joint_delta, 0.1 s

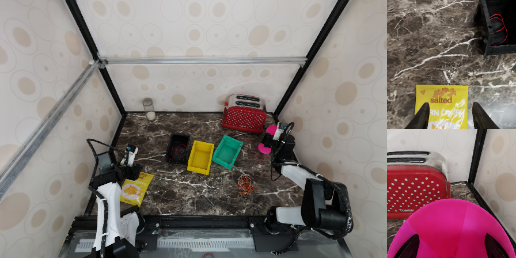R joints -8 78 34 27 7 2, 405 -379 182, 93 -24 -29, -25 -97 1, 74. L joints 23 48 36 -45 25 30, 230 333 147, 64 -17 -75, -25 -97 1, 51. Camera -129 61 866, 64 -1 -77, 0 -100 1

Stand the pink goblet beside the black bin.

R506493504495508503489 L500500500500500500499
